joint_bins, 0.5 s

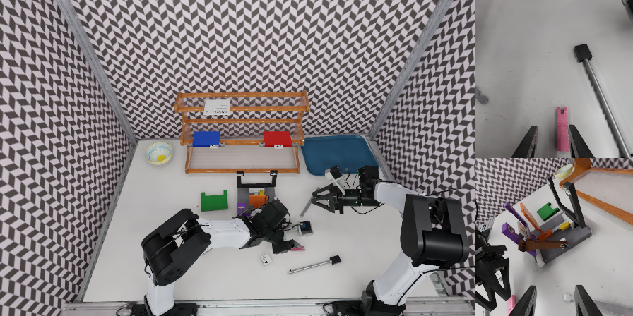R joints -9 101 56 -32 -70 -51, 336 -196 110, 21 92 -34, 84 -35 -42, 40. L joints -56 108 58 5 22 26, 208 -119 52, 4 -75 -66, -100 -1 -6, 32. Camera -104 64 875, 64 1 -77, -1 -100 -2

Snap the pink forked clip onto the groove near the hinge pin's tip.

128 128 128 128 128 128 110 130 131 117 134 134 122 86
